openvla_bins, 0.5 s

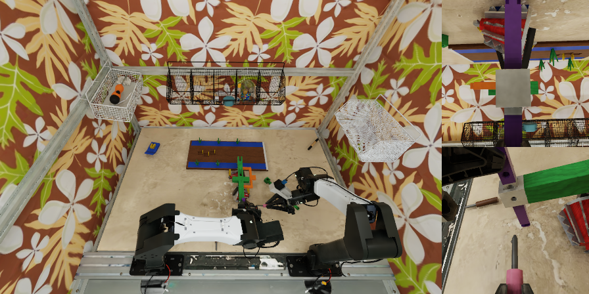R 198 240 784, -89 36 28, 2 -59 81, 11. L 88 219 747, 0 -35 94, -100 -5 -2, 12. Camera 874, 1 -63 -78

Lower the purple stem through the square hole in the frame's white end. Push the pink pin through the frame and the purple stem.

128 128 128 128 128 128 0 128 128 126 132 130 126 0
